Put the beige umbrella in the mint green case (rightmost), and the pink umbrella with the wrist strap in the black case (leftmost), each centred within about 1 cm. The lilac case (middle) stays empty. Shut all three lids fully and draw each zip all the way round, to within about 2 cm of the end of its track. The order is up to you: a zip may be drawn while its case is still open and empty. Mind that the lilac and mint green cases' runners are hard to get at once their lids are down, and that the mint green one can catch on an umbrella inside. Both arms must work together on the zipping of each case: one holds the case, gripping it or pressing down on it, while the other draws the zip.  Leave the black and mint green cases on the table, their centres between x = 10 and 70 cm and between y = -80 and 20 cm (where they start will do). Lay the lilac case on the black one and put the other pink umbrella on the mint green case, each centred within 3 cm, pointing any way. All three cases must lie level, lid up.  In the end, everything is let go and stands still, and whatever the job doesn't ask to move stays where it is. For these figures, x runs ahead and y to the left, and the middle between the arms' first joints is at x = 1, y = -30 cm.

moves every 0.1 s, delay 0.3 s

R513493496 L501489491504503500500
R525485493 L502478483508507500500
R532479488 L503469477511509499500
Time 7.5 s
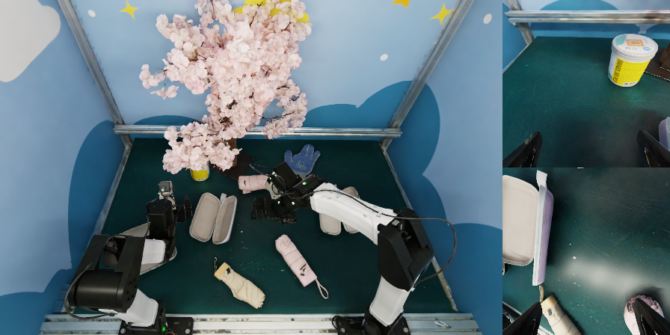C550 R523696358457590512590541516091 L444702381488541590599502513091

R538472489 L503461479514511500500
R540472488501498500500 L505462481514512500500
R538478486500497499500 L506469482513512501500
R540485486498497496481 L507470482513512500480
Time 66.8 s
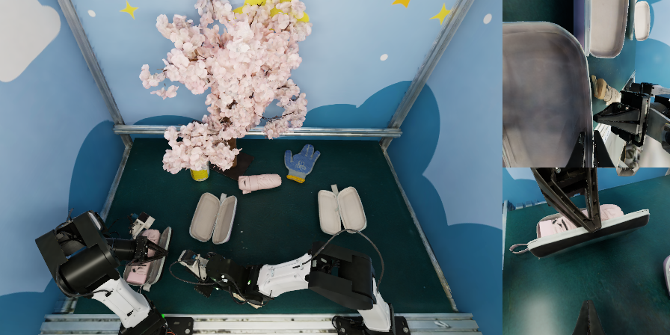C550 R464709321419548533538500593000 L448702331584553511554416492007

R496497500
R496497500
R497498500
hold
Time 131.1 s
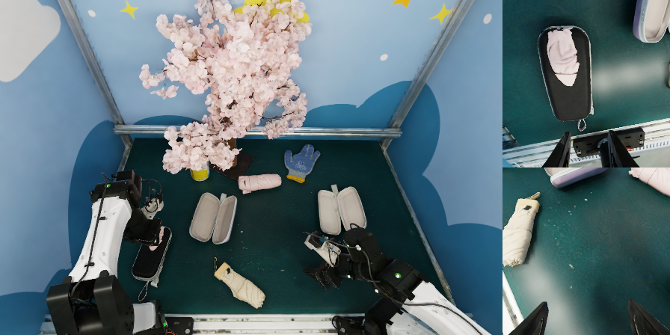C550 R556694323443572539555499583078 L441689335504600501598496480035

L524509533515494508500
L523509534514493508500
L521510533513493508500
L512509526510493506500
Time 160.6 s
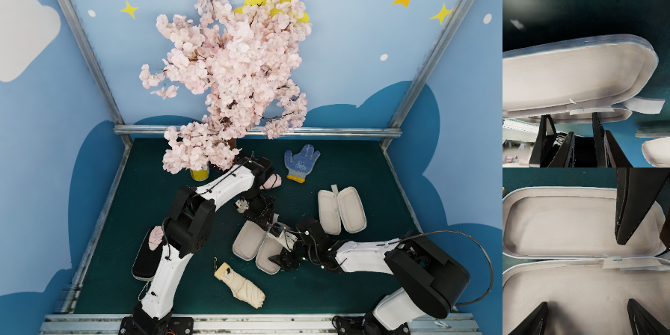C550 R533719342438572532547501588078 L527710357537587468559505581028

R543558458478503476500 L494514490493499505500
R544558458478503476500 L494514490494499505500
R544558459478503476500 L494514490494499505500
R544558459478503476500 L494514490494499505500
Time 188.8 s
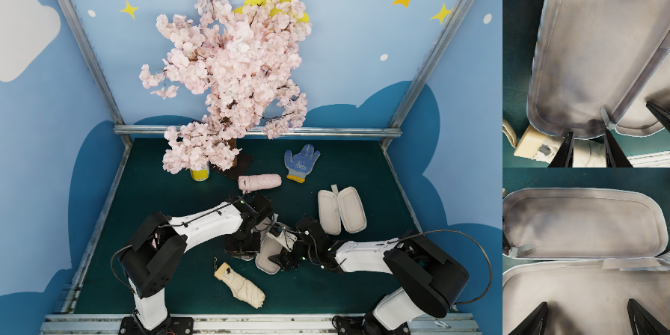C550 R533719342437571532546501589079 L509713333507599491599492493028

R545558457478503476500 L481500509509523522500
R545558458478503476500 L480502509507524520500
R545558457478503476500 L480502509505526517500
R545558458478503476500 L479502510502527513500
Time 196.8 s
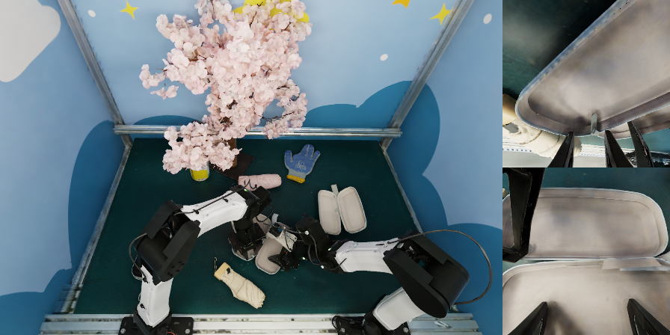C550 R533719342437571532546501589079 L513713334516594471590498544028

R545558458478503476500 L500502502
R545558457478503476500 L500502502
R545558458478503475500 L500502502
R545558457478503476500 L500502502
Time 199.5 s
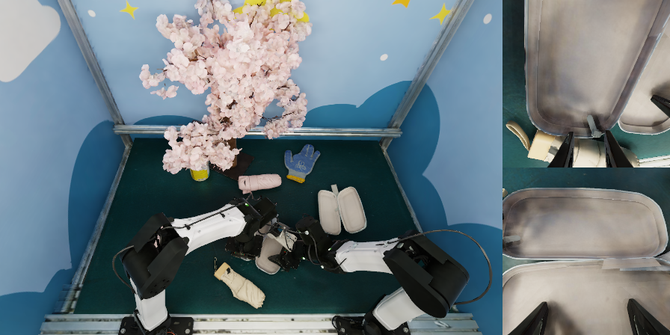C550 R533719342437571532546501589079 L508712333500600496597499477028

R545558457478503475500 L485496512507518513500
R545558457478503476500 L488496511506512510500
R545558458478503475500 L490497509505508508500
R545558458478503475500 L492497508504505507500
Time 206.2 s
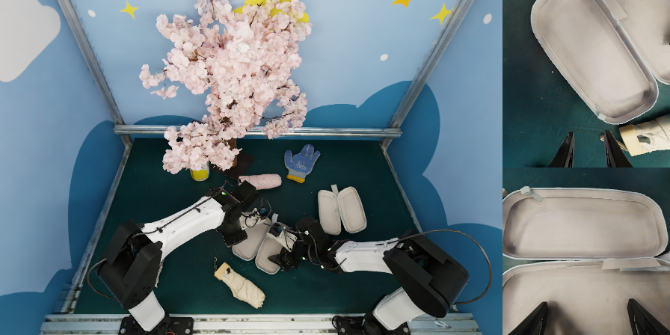C550 R532719342437571532546501589079 L499703346506599514544511411028

R545558457478503475500 L517492490488480481500
R545558457478503475500 L517494490487480481500
R545558458478503475500 L517495489487480482500
R545558458478503475500 L518495490487481482500
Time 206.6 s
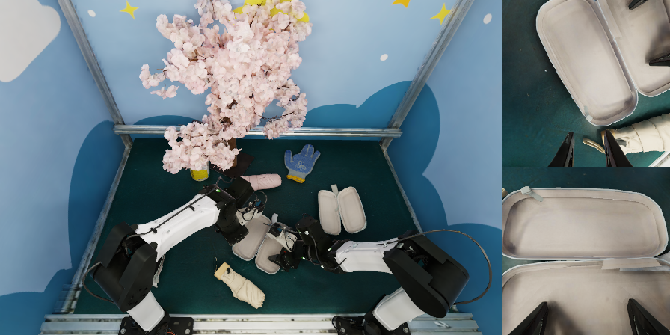C550 R532719342437571532546501589079 L501701345517598509560496420028

R545558458478503475500 L518494491488481481500
R545558457478503475500 L518493492488481481500
R545558458478503475500 L518492493488480481500
R545558458478503475500 L517493495491486485500
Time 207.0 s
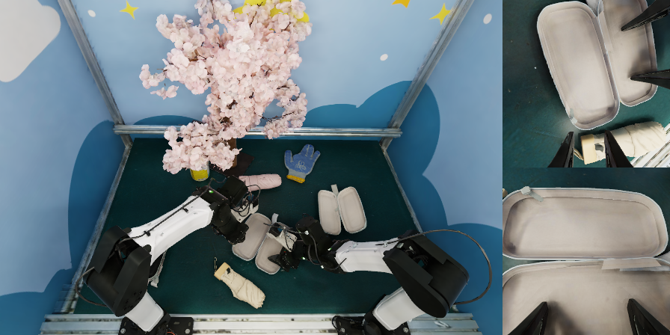C550 R532719342437571532546501589079 L504699343530595505573480435028

R545558458478503475500 L514495496493491489500
R545558457478503475500 L511496497495496493500
R545558457478503475500 L509498497496498495500
R545558458478503475500 L507499496497499496500
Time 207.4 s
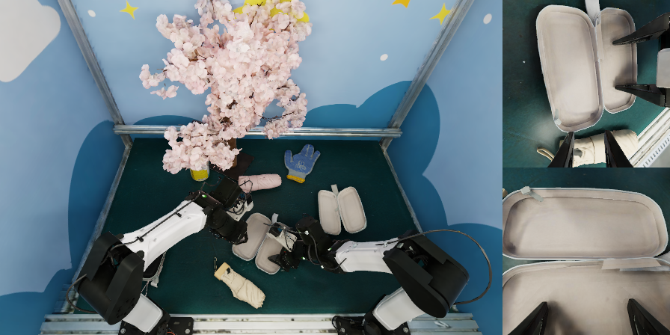C550 R532719342437571532546501589079 L506698342542591504579465450028

R546558458478503475500 L506499496497500496500
R545558458478503475500 L505499497498500497500
R545558457478503475500 L504499497
R545558457478503475500 L502500498
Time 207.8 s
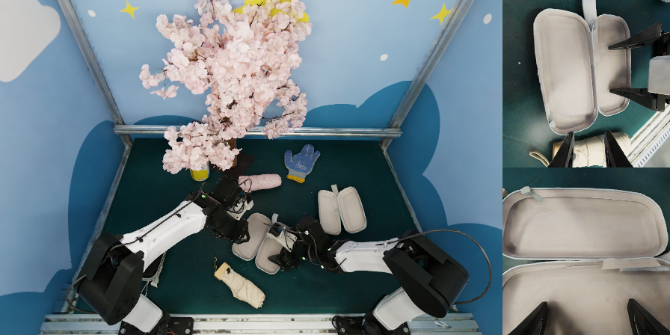C550 R532719342437571532546501589079 L508698342545589504580462453028

R545558458478503475500
R545558458478503475500
R545558458478503475500
R545558458478503475500
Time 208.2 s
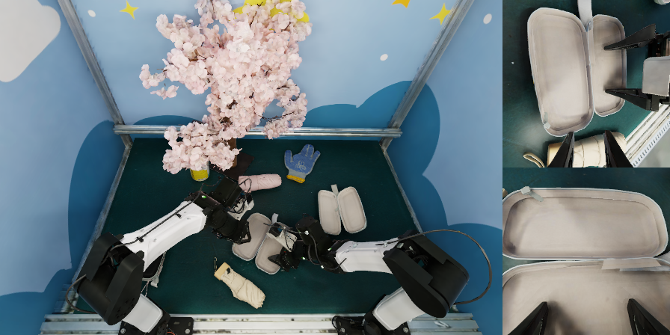C550 R532719342437571532546501589079 L508697341547588503579459454028

R545558458478503475500 L499501500498494502500
R545558457478503475500 L498502501497486503500
R545558457478503475500 L496504502496479505500
R545558458478503475500 L494505503496476506500
R545558458478503475500 L493505505495474507500
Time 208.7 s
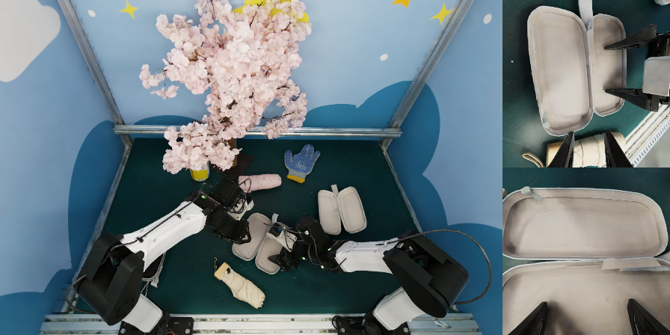C550 R532719342437571532546501589079 L508697341547588503580459456028

R545558458478503475500 L492506506495473507500
R545558457478503475500 L491506506495472508500
R545558458478503475500 L491506505496472508500
R545558458478503475500 L490507505496471508500
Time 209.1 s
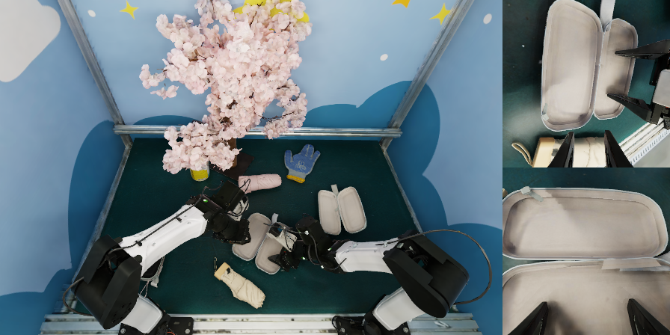C550 R532719342437571532546501589079 L508698341543590507589460476028

R545558458478503475500 L490507505495471509500
R545558458478503475500 L489507505495471509500
R545558457478503475500 L488507505494471509500
R545558457478503475500 L488508506494471510500
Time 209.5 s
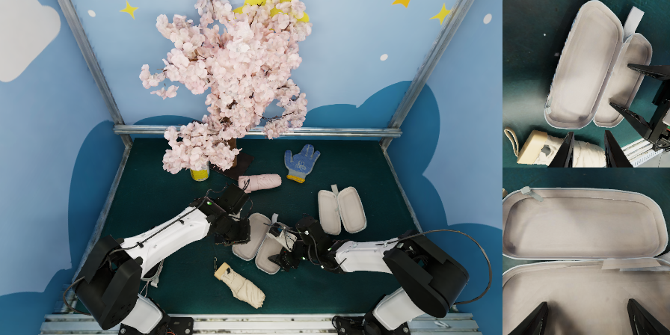C550 R532719342437571532546501589079 L507699341536593512593464501028

R545558458478503475500 L488509506494471510500
R546558458478503475500 L487511505494472510500
R546558458478503475500 L486511504494472511500
R545558457478503475500 L487510505494472511500
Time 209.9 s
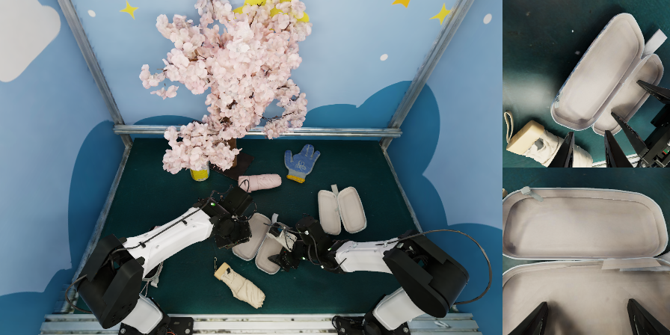C550 R532719342437571532546501589079 L506701342528595515591469527028

R545558457478503475500 L488509504494472511500
R545558457478503475500 L487509503494472511500
R546558458478503475500 L486510502494472511500
R545558458478503475500 L486510501494472512500
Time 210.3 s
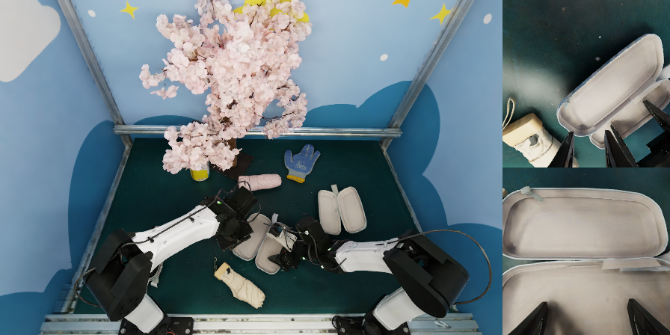C550 R532719342437571532546501589079 L504703343519597515583476551028

R545558457478503475500 L487510501494472512500
R545558457478503475500 L488509500494472512500
R545558458478503475500 L487508500493472512500
R546558458478503475500 L487510499495479511500
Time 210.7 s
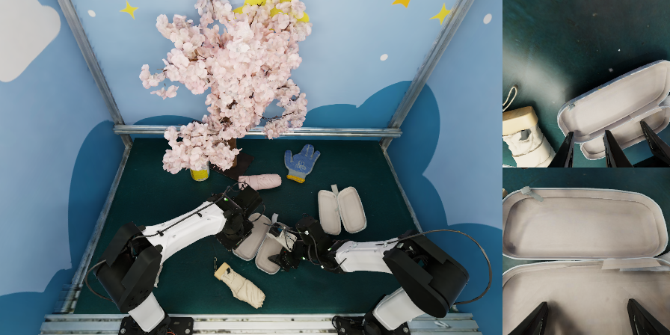C550 R532719342437571532546501589079 L503705344511599513568483571028

R545558458478503475500 L487511498496485510500
R545558457478503475500 L487513497497491509500
R545558457478503475500 L488512497497494509500
R545558458478503475500 L489511497497497509500
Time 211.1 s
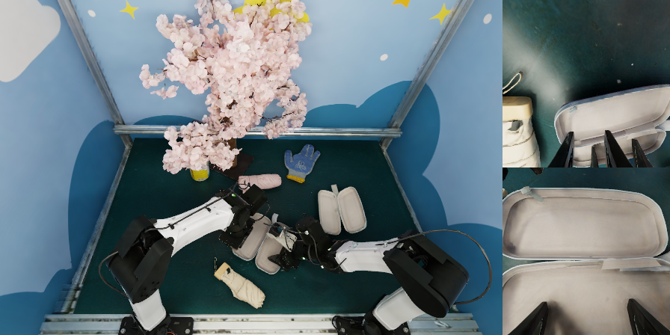C550 R532719342437571532546501589079 L503706344505599510550489586028

R546558458478503475500 L489509497498498508500
R545558458478503475500 L489508497498499508500
R545558457478503475500 L489507497498499508500
R545558457478503475500 L489507498498499508500
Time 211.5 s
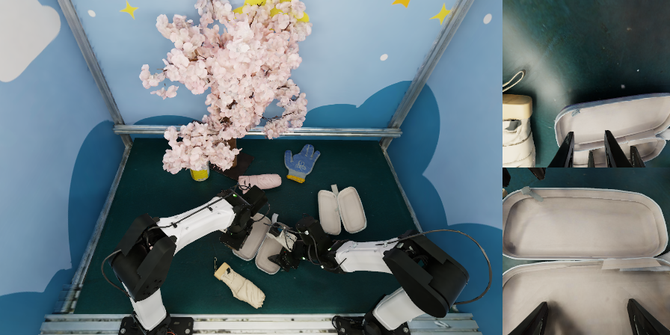C550 R532719342437571532546501589079 L502707344503600509545491589028

R545558458478503475500 L490506497498500507500
R545558458478503475500 L493503498499500505500
R545558458478503475500 L497500499
R545558457478503475500
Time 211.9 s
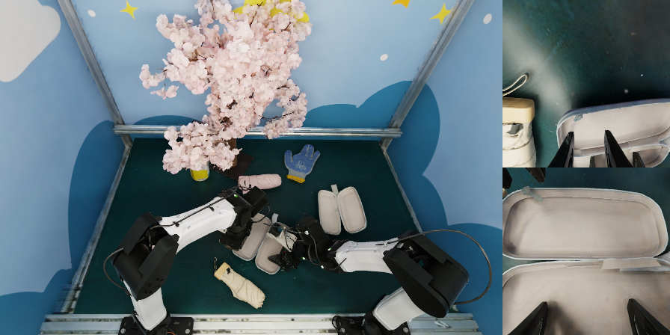C550 R532719342437571532546501589079 L501709344500600508545493589028

R545558457478503475500
R545558458478503475500
R546558458478503475500 L501499501
R546558458478503475500
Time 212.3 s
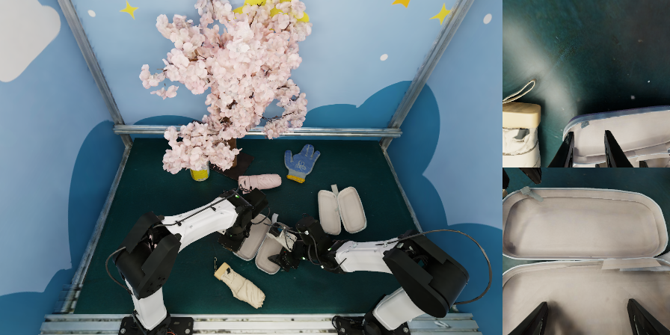C550 R532719342437571532546501589079 L499709343496600507545496589028

R545558457478503475500
R545558457478503475500
R545558457478503475500 L501504501
R545558458478503475500 L501509501
R546558458478503475500 L501509501
R546558458478503475500 L501510500
R545558457478503475500 L500508500
R545558457478503475500 L500507501
R545558457478503475500 L500507503
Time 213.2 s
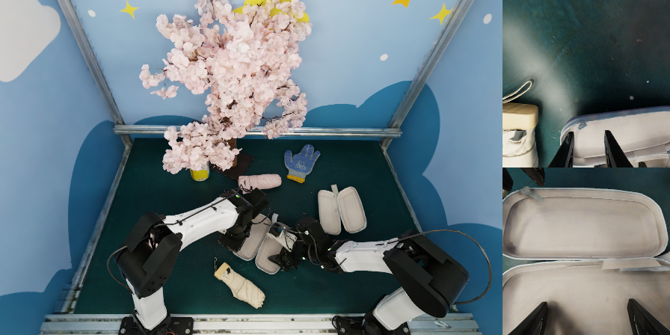C550 R532719342437571532546501589079 L500710344496600507545495589028

R546558458478503475500 L502506504
R546558458478503475500 L504505509
R545558458478503475500 L506503514500502499500
R545558457478503475500 L508502518501503499500
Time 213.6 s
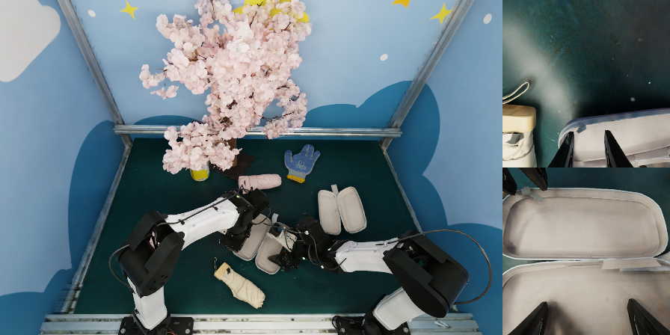C550 R532719342437571532546501589079 L500711344496600507545496589028

R545558457478503475500 L507502519500504499500
R545558457478503475500 L508501521500505498500
R545558458478503475500 L509501522501505498500
R545558458478503475500 L510501523501504498500
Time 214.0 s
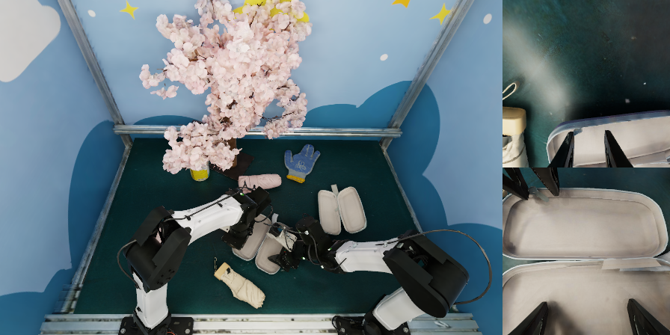C550 R532719342437571532546501589079 L502713347495600506546497589028

R545558458478503475500 L511502523501503497500
R545558457478503475500 L512502525501503497500
R545558458478503475500 L513502526502503496500
R545558458478503475500 L514501527502504496500
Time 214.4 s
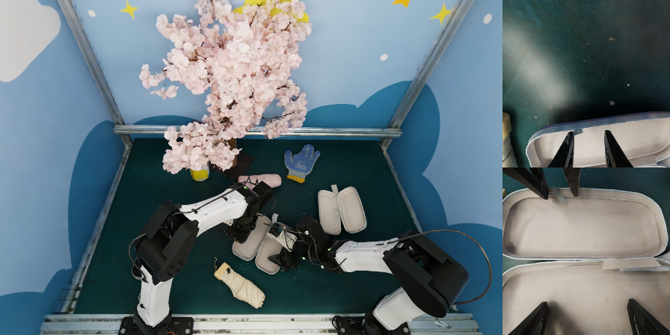C550 R532719342437571532546501589079 L504713352494600505549499587028

R546558458478503475500 L515501527503504495500
R545558457478503475500 L516501529503503495500
R545558457478503475500 L518501531504503494500
R545558457478503475500 L520501532504506493500
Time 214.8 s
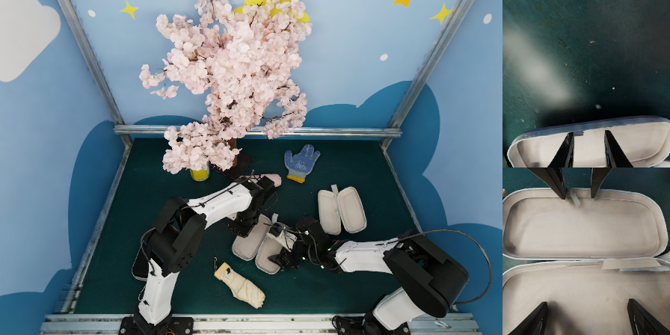C550 R532719342437571532547501589079 L505714356492600502551502586028

R546558458478503475500 L520501531505509492500
R546558458478503475500 L519501528505508492500
R545558457478503475500 L519501526505512491500
R545558457478503475500 L519501525504516491500
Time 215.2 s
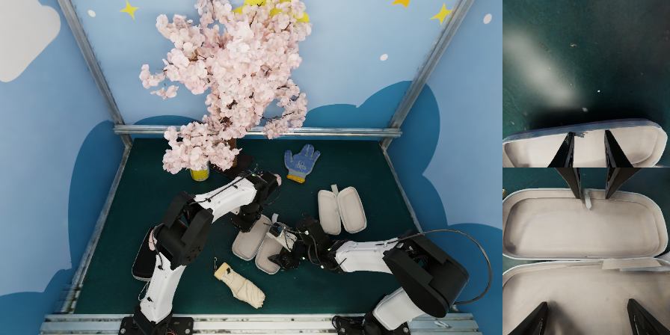C550 R532719342437571532547501588079 L507715360490600500554506584028

R545558457478503475500 L519501524504517491500
R546558457478503475500 L519501523503517491500
R546558458478503475500 L519501522503517491500
R546558457478503475500 L519501521503517491500
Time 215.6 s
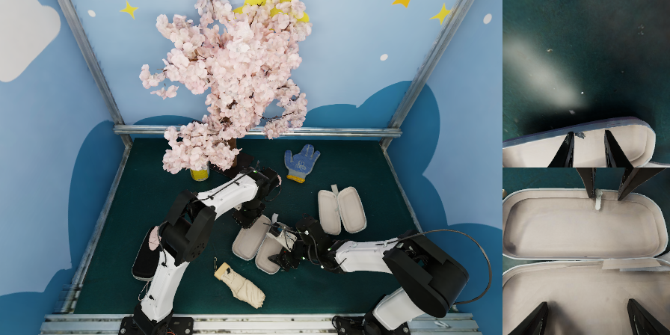C550 R532719342437571532547501588079 L509715363492600500563506578028

R545558457478503475500 L517500518503513491500
R545558457478503475500 L514500514503509492500
R545558457478503475500 L512500512503505493500
R546558457478503475500 L511500511503503493500
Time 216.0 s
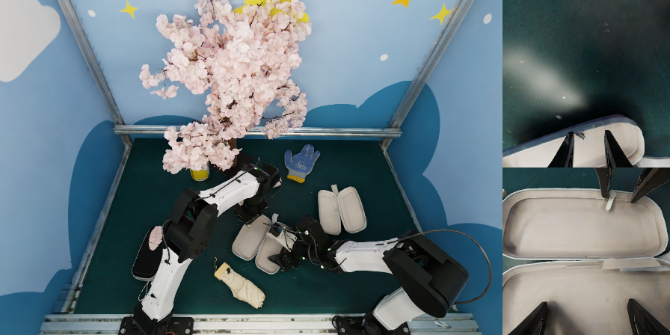C550 R532719342437571532547501588079 L511715366494600500574504567028

R546558458478503475500 L511500510503502494500
R546558457478503475500 L510500510502502494500
R545558457478503475500 L509500508502501495500
R545558457478503475500 L507500506501501496500
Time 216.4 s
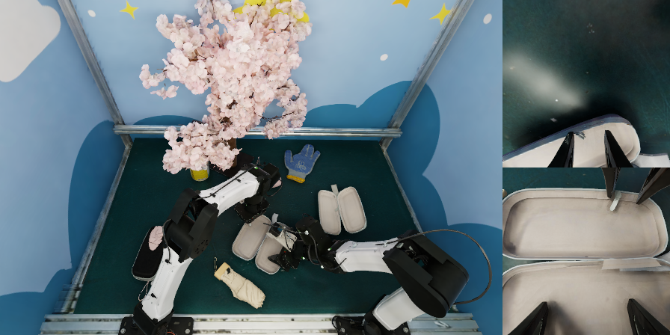C550 R532719342437571532547501588079 L512715368495600501577503564028

R545558457478503475500 L505500502
R546558458478503475500 L502500500
R546558457478503475500
R546558457478503475500 L497501498
